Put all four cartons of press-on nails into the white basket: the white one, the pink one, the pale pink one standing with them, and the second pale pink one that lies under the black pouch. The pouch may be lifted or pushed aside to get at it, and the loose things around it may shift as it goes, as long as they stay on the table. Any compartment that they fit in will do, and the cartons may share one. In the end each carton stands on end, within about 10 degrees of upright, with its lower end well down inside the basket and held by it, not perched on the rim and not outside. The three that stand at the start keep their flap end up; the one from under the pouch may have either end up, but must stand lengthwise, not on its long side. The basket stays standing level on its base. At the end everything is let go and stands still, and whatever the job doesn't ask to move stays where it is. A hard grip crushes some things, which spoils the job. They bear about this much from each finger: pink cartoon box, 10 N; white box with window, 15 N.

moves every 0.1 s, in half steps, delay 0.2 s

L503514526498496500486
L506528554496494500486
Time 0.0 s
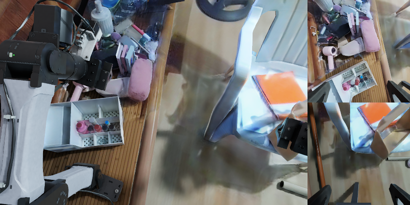C567 R588633285514589543594501466092 L458631331517588544594499466092

L508536574496492500493
L509538585498490502486
L510532589500488502486
L512526587502488502493
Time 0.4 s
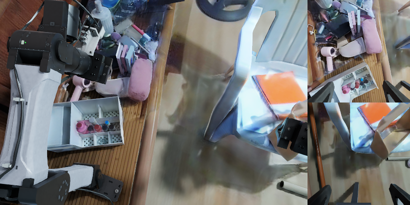C567 R588633285514589543594501466092 L459637338515591539595498469073

L512520591504488502486
L512512593508488501486
L512508591510488499493
L512512593508488499486
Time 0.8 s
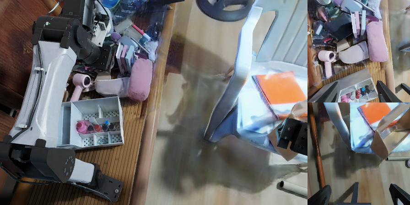C567 R588633285514589543594501466092 L460645349511593535596498473056

L512516595506488499486
L512516593506488501492
L514520591504488502486
L514522587504488502486
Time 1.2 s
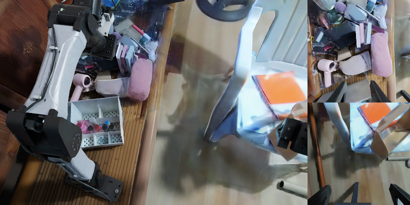C567 R588633285514589543594501466092 L461651362509594534597499478039

L513522585502488502492
L509528567502490502500
L507530549504492502500
L505530532502494502500
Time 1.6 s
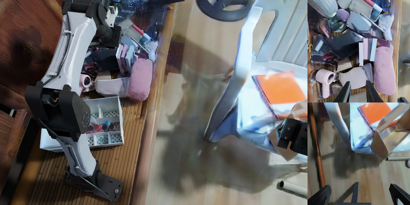C567 R588633285514589543594501466092 L463658376506594533599499483025

L507520527504496500500
L506528521
L506532517
L505532513
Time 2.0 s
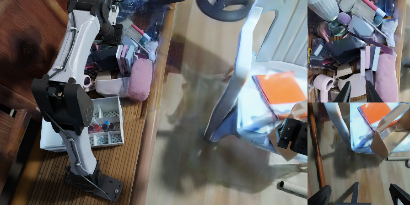C567 R588633285514589543594501466092 L463660378506594534599500484025

L505530513
L505528513
L507526513
L505526511
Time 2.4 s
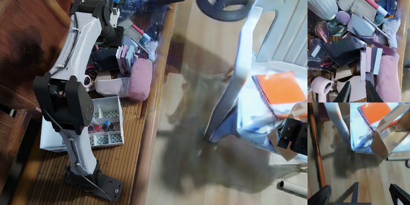C567 R588633285514589543594501466092 L463664379506594533599500485025

L507520511
L507512509
L507506509
L505508508
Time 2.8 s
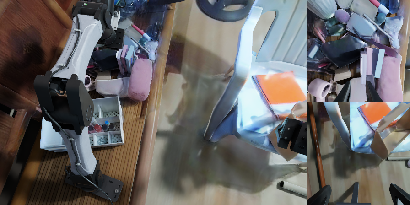C567 R588633285514589543594501466092 L463667380506594533599500485025

L505508506
L505508506
L507506505
L505506506
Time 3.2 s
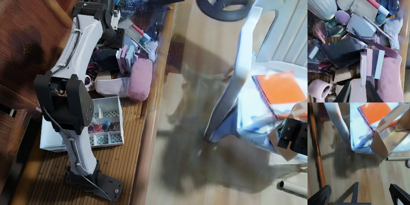C567 R588633285514589543594501466092 L463667380506594534599500485025

L505506506
L505506506
L505506506
L505506506
L505506506
L504506504
L502506504
L500504502
hold
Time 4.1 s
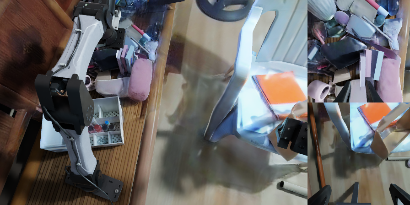C567 R588633285514589543594501466092 L464667380506594534599499485025

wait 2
L500512500
L502524500500502502500
L504534498
L506532497502504500500
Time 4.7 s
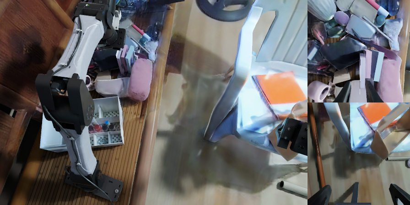C567 R588633285514589543594501466092 L464669381505594534599500485025

L504514502
L503496506506502499500
L503482508508502499500
L502480504506502499500
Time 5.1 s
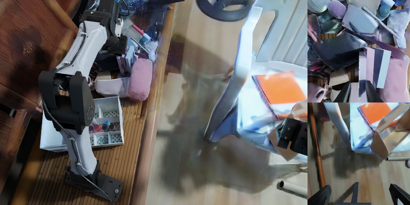C567 R588633285514589543594501466092 L464675380505595531599500485025

L500482502506502499500
L500482500
L500482500504502500495
L500484498504502500495
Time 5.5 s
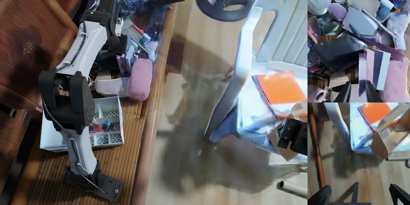C567 R588633285514589543594501466092 L464675380505594533599500485025

L500484498504502500494
L500484498504502500494
L500484498504502500494
L500484498502502500494
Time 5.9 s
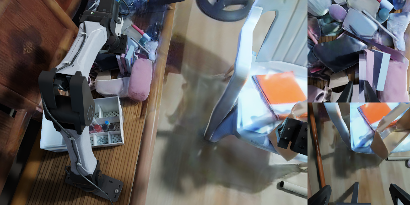C567 R588633285514589543594501466092 L464675381505594533599500485017

L500484498502502500494
L500484498502502500495
L500484498502502500495
L500484498502502500495
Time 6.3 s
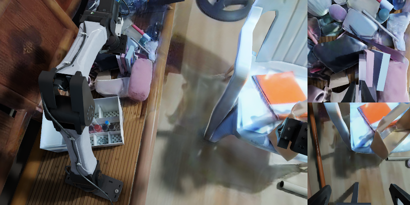C567 R588633285514589543594501466092 L464675381505594533599500485009

L500484498
L500484498
L500484498
L500484498
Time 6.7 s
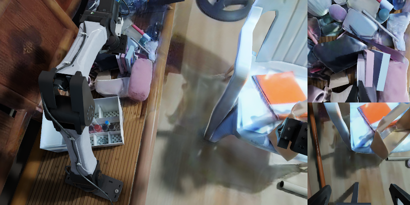C567 R588633285514589543594501466092 L464675381505594533599500485002

L500486498502502500507
L500486498
L495466494
L493448493
L488428485
L485422477
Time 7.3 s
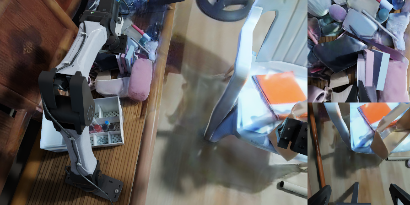C567 R588633285514589543594501466092 L464673381505594534599500484002

L481414456
L477404438
L474394426
L469392423
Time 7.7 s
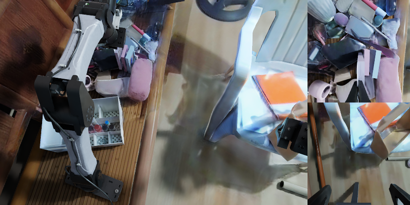C567 R588633285514589543594501466092 L464662378505594535598501483002

L475426440
L481464458
L487494471492500499500
L490504483492500499500
